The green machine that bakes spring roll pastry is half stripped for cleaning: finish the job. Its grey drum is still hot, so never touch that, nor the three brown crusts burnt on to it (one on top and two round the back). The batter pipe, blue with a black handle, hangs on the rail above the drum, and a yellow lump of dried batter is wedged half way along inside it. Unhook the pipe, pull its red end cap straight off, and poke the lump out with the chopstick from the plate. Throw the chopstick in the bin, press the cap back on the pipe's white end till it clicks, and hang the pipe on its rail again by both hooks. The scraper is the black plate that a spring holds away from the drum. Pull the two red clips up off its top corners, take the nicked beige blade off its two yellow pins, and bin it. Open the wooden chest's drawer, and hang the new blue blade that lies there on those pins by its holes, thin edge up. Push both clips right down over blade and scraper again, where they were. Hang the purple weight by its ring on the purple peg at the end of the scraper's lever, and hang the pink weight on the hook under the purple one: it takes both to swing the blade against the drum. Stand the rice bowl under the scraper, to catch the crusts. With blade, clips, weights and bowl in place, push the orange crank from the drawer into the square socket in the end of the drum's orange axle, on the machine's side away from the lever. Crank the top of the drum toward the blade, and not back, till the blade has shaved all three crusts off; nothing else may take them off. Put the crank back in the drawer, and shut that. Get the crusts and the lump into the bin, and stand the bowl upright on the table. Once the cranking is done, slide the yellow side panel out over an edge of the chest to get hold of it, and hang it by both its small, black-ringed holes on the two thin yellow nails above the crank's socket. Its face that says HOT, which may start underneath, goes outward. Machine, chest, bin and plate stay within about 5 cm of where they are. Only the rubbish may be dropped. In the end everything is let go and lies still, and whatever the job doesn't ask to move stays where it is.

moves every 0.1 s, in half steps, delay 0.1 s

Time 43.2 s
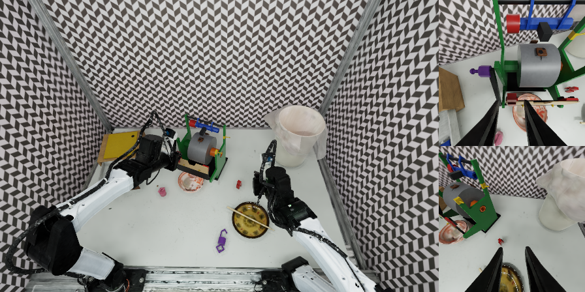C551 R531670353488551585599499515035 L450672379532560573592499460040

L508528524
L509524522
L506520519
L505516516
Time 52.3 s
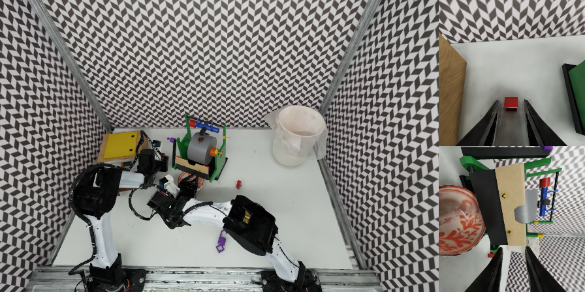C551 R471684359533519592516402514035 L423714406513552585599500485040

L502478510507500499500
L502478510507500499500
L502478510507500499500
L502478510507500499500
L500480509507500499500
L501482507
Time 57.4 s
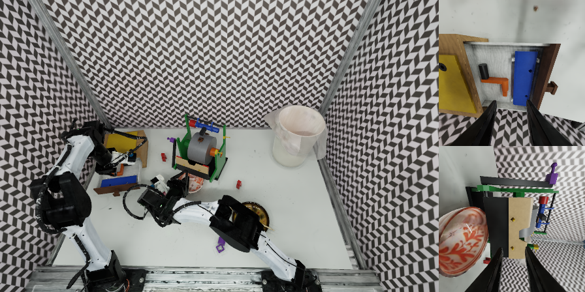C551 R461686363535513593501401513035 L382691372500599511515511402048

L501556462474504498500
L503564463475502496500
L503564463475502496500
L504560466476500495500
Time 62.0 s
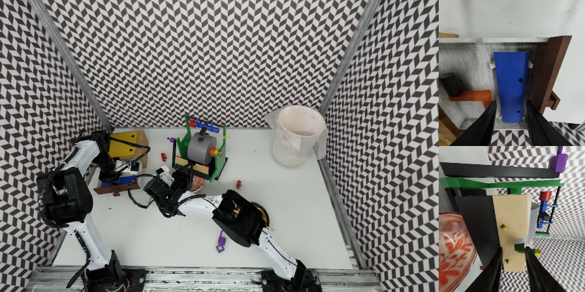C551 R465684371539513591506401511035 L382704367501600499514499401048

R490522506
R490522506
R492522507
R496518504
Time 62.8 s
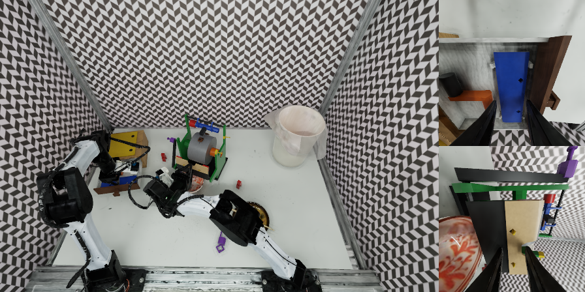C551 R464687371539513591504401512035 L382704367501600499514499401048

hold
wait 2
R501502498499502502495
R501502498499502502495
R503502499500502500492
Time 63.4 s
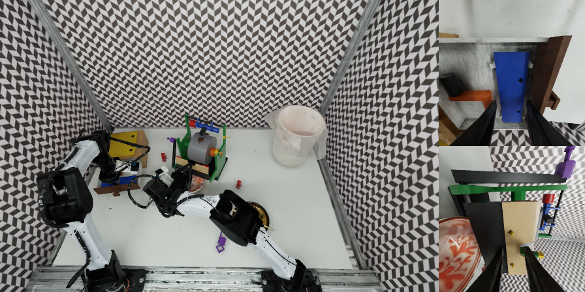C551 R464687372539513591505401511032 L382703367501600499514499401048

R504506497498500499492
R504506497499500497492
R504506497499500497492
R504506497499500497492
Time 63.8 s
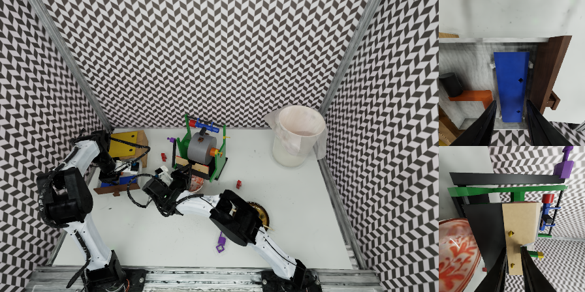C551 R464686372539513591506401512022 L382703367501600499514499401048

R504504497501500498492
R503504499500500500492
R502496501502502501494
R502494501502502501494
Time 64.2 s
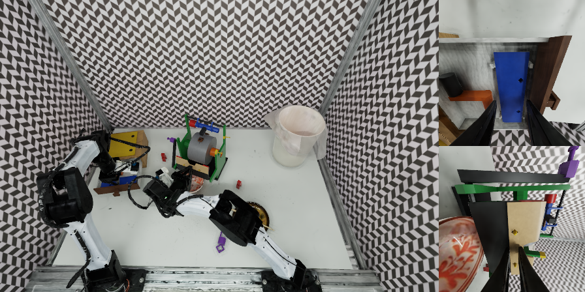C551 R464688371539513591505401512012 L382703367501600499514499401048

R502494501502502501495
R502494501502502501495
R502494501
R502494501
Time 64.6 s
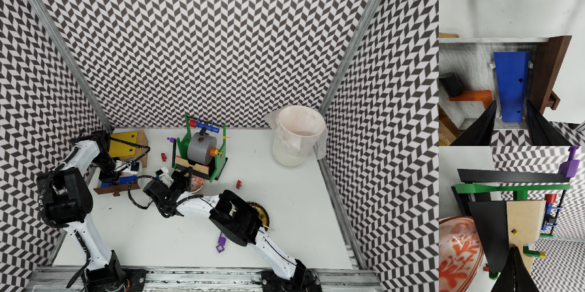C551 R464688371539513591505401512000 L382703367501600499514499401048

R501494503
R501494503
R501494503
hold
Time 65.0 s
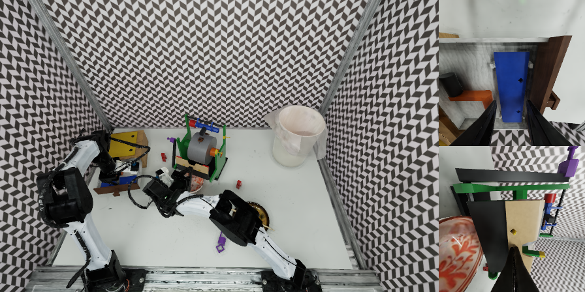C551 R464687371539513591505401512000 L382703367501600499514499401048

hold
R500498500500500500536
R500498500500500500536
R500500500500500500522
hold
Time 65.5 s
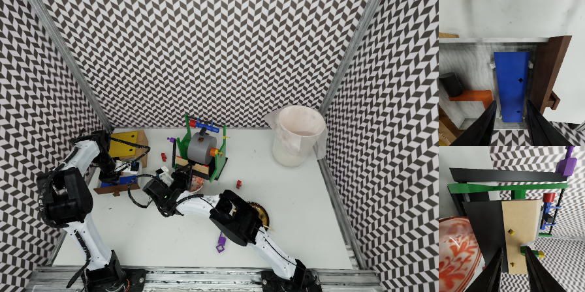C551 R464687372540513591506401511035 L382703367501600499514499401048

R496502498
R495502497
R495502497
R496502498
hold
R492500485498496499500
R487498473498492499500
R486498466499490497500
R487496469499492497500
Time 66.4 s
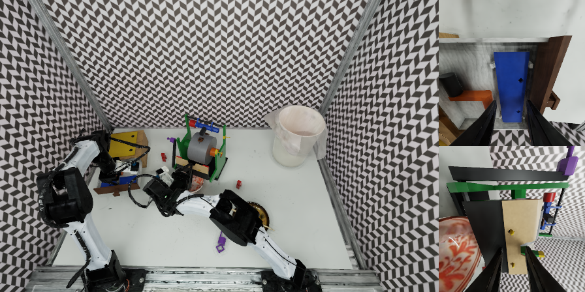C551 R464687371540513591505401512035 L382703367501600499514499401048

R488488471498492499500
R491474478501494503500
R494474477501494503500
R493472474501494503500
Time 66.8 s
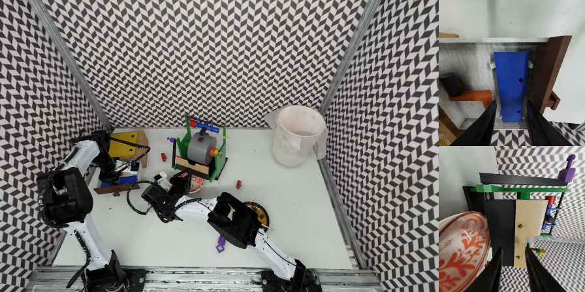C551 R462690367537513592502401513035 L382703367501600499514499401048

R494472472501492503500
R494466472501492503500
R496466478500494504500
R496464485502496505500
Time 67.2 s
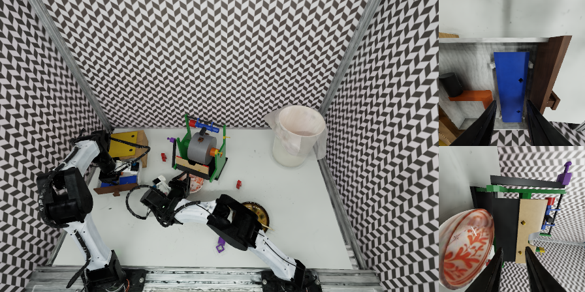C551 R461690365535513593500401514035 L382703367501600499514499401048

R499466488502498505500
R500464491502498505500
R500464491502498505500
R499464493503498508500
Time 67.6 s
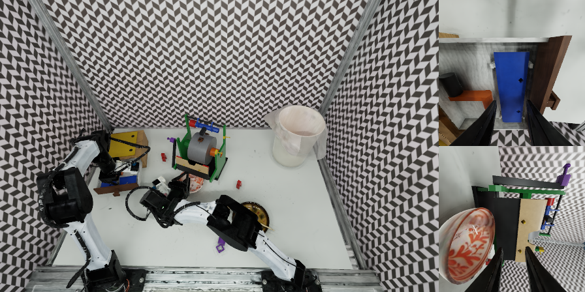C551 R461690364534513593499401514035 L382703367501600499514499401048

R499466493503498508500
R498478495502498505500
R499496497
R501510498
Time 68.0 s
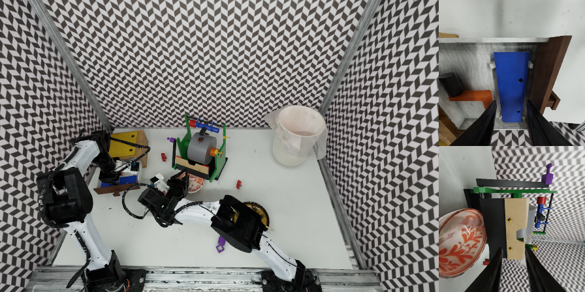C551 R461684363533513593503401512035 L382703367501600499514499401048

R502514501
R500514500
R499510502
R497508501
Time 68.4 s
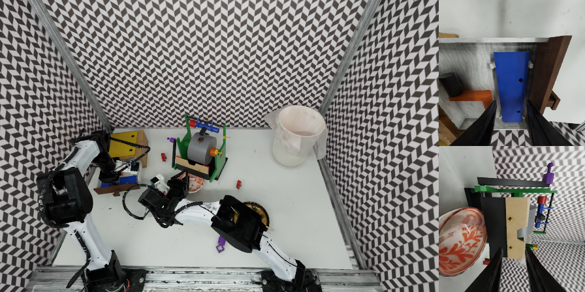C551 R461685363533513593503401513035 L382703367501600499514499401048

R499508502
R499508502
R499508502
R499506502
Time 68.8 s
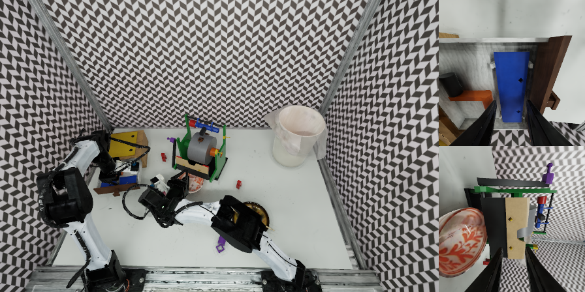C551 R461685363533513594503401512035 L382703367501600499514499401048

R499506502
R500506500
R500506500
R500506500
R500506500
R500506500
R500506500
R500506500
R506508514500504500500
R512510526500506500500
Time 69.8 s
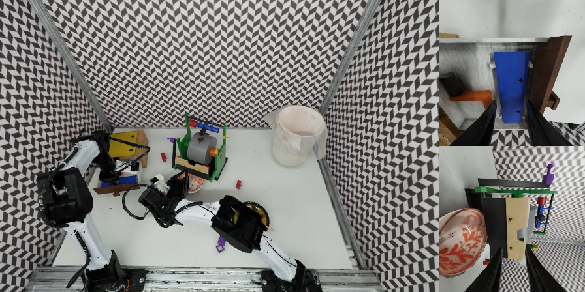C551 R461685363533513594503401513035 L382703367501600499514499401048

R514510534500508500500
R513502536501508503500
R510492534504508506500
R506488528504508506500
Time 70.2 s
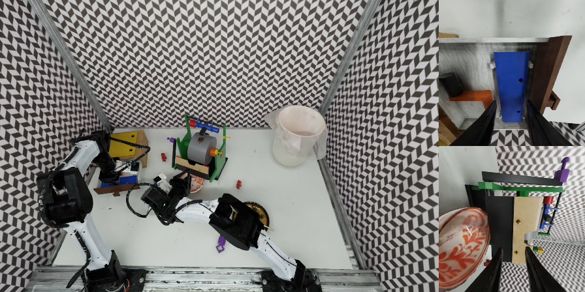C551 R463688366536513592501401514035 L382703367501600499514499401048

R502490523504506506500
R504492522504506506500
R509494522503506504500
R509494522502506505500
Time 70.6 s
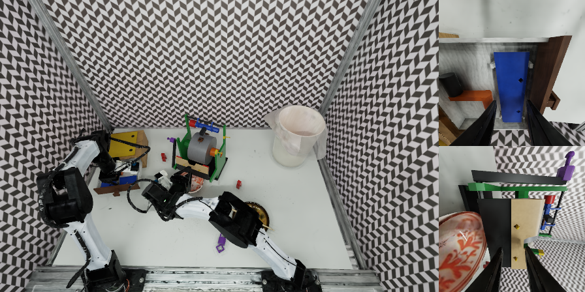C551 R463688369538513592502401513035 L382703367501600499514499401048

R504492518504504506500
R501490512504504506500
R499490506504502504500
R499490506504502504500
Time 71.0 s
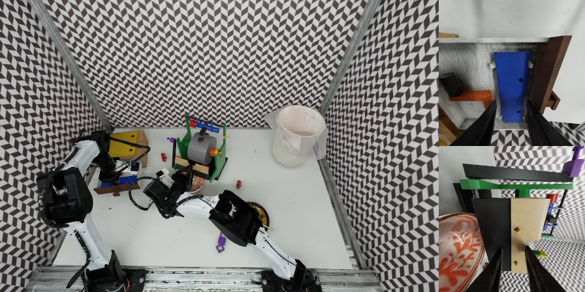C551 R464689371539513591503401513035 L382703367501600499514499401048

R499490506
R500492504
R500494504
R500494504
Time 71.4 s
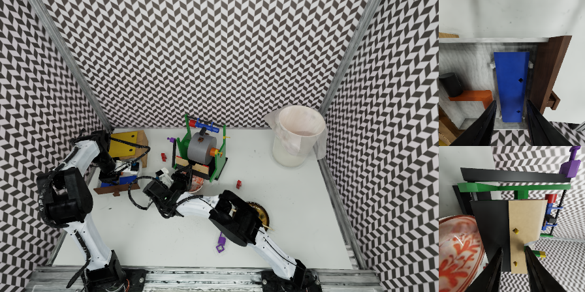C551 R464688371539513591504401512035 L382703367501600499514499401048

R503494504
R501494503
R501494503
R500496500
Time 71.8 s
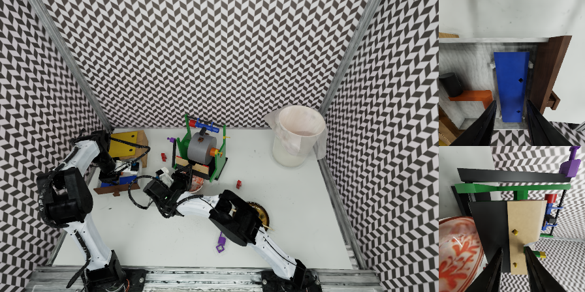C551 R464688371539513591505401512035 L382703367501600499514499401048

hold
hold
hold
R501500498498500499495
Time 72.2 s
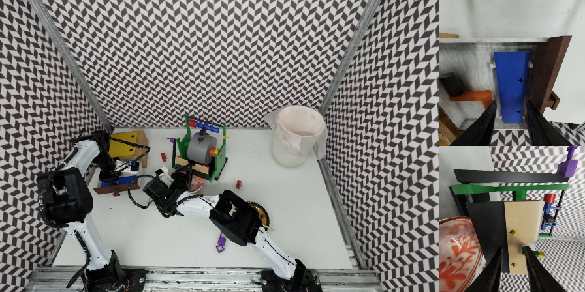C551 R464687372539513591505401512035 L382703367501600499514499401048

R500500500498500499495
R500500500498500499492
R503502499499500502492
R503504499499500502492
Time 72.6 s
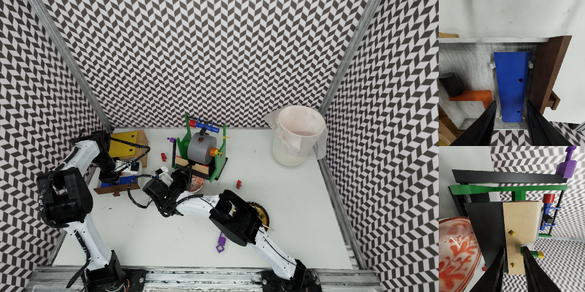C551 R464687372540513591505401512027 L382703367501600499514499401048

R503504499500500500492
R500502500500500500492
R500504500500500500492
R500504500500500500492
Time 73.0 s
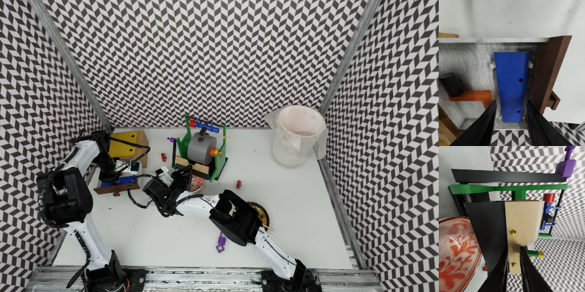C551 R464687371540513591505401512014 L382703367501600499514499401048

R502502501500500500494
R502500501500500500495
R502498501499500502495
R502496501501500503495
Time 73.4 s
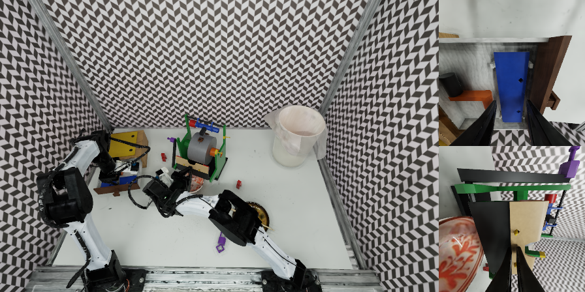C551 R464688371540513591504401512005 L382703367501600499514499401048

R502494501
R502494501
R502494501
R502494501
R502494501
R502494501
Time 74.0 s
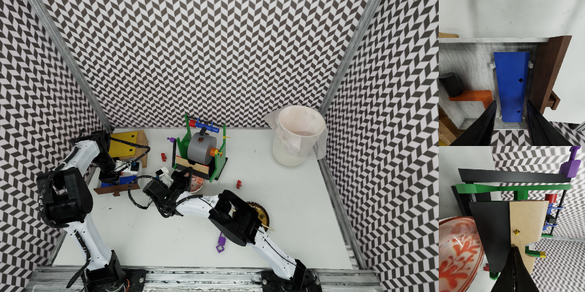C551 R464688371539513591505401512000 L382703367501600499514499401048

R502496501
R502496501
R502496501
R502494501
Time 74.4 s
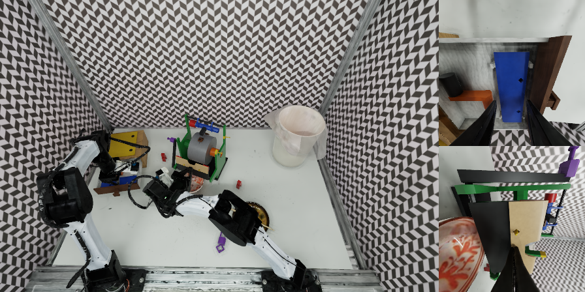C551 R464688371539513591506401512000 L382703367501600499514499401048

R502496501
R502496501
R502496501
R500496500
R500496500499500497536
R500496500499500497536
R500496500499500497522
hold
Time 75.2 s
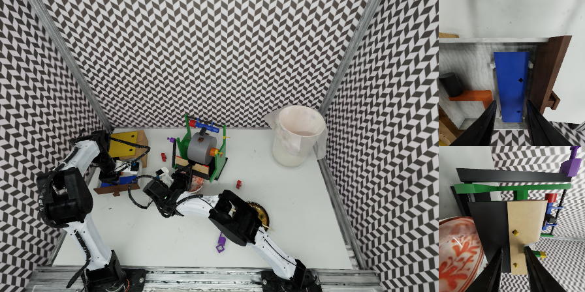C551 R464688372540513591505401512035 L382703367501600499514499401048

R497496496
R497496496
R497496496
R497496496
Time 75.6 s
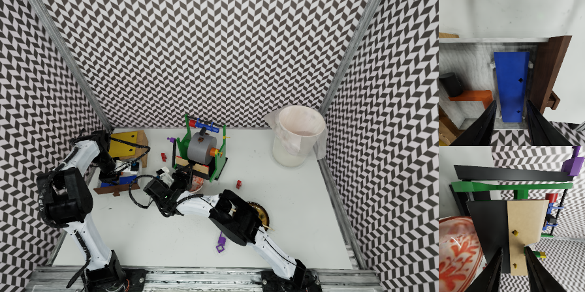C551 R465688372540513591504401512035 L382703367501600499514499401048

R496498498
R496498498
R496498498
hold
R492496485500496500500
R487496473500494500500
R485494468500492500500
R486498470500492500500
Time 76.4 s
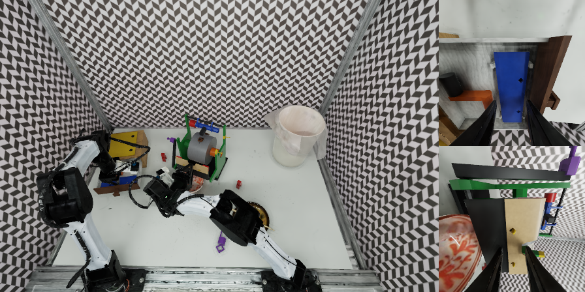C551 R464687371539513591504401512035 L382703367501600499514499401048

R486502470498492499500
R489504477
R488504479500494500500
R489504477
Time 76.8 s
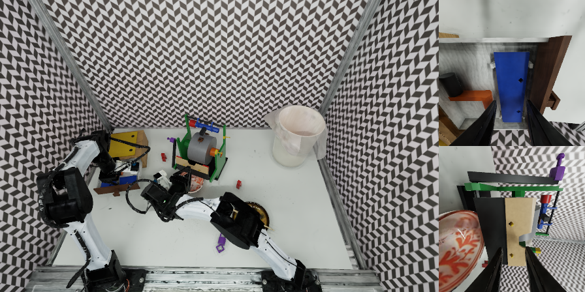C551 R463686367536513592503401513035 L382703367501600499514499401048

R488504476500494500500
R487500478
R490502479
R494504486
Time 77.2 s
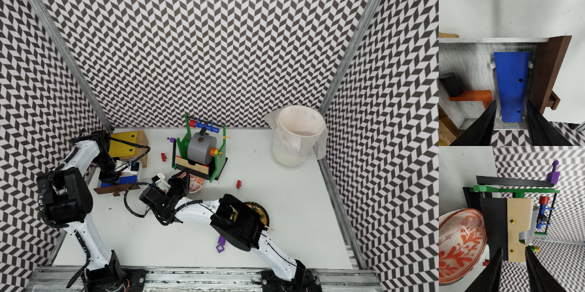C551 R461686365534513593502401513035 L382703367501600499514499401048

R496504489
R496502494
R496502494
R496500494
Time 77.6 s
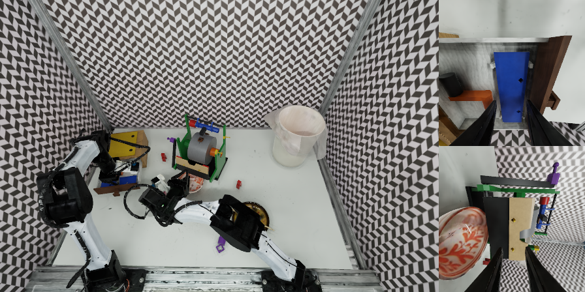C551 R461686364534513593501401514035 L382703367501600499514499401048

R496500494
R496500494
R497500496
hold
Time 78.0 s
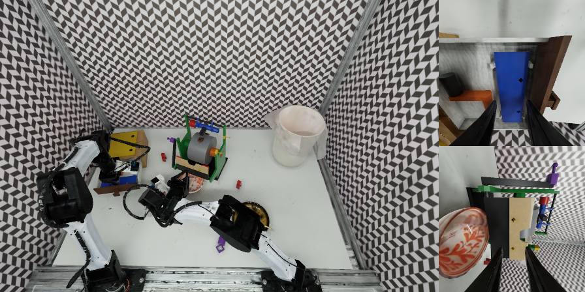C551 R461686363534513593502401514035 L382703367501600499514499401048

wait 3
R506502514500502500500
R512504526501506503500
R516504535501508503500
R515506537502508501500
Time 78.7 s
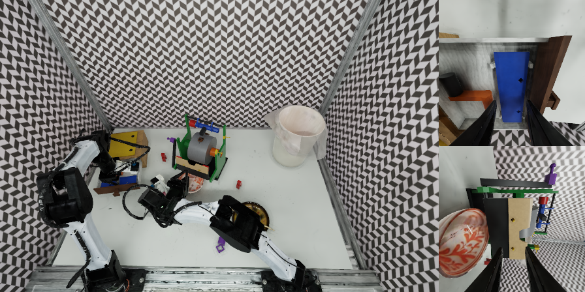C551 R461686363534513593503401513035 L382703367501600499514499401048

R513508536502508501500
R510514530500506500500
R505516525
R504520524497504496500
